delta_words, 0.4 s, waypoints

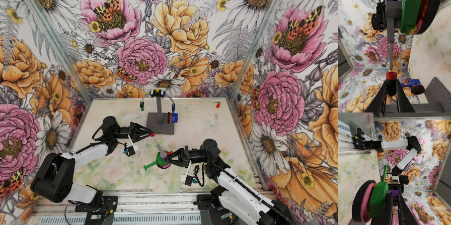R -4 633 264, -100 1 -10, -1 -100 1, 11. L -101 636 402, 100 1 2, -1 100 -1, 19. Camera 887, 0 77 64, 100 0 0

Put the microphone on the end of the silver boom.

R close 11 L right 2 near 4 cw 1 close 19
